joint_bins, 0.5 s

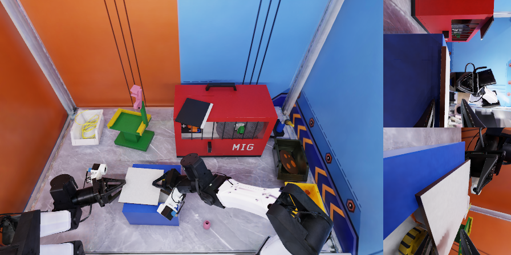R joints 47 87 44 12 -27 -105, 228 52 145, 18 86 -47, 11 46 88, 35. L joints 10 76 8 50 77 -72, 232 178 140, 38 -92 -7, 2 -7 100, 34. Camera -127 -58 873, 65 -1 -76, -1 -100 0

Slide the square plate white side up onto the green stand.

128 128 128 128 128 128 94 128 128 128 128 128 128 94
